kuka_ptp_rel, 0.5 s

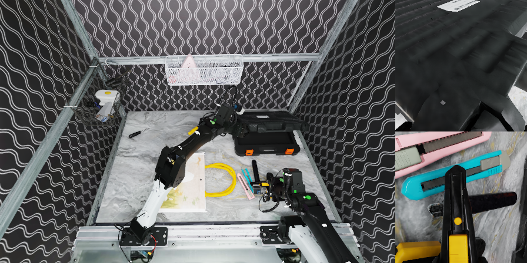R joints 3 37 21 -38 -8 -88, 201 -267 66, 57 18 -80, 81 2 58, 30. L joints -40 137 128 -29 21 -15, 453 -162 179, 33 -75 -57, -67 -61 42, 79. Camera -121 56 902, 61 1 -79, -1 -100 -2

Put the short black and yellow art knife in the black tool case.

R: PTP_REL {A1 -10.99, A2 4.12, A3 -7.86, A4 22.78, A5 -3.32, A6 -5.16}
R: GRIP(15.1)
L: PTP_REL {A1 0.05, A2 0.13, A3 0.17, A4 0.00, A5 0.04, A6 0.00}
L: GRIP(57.4)
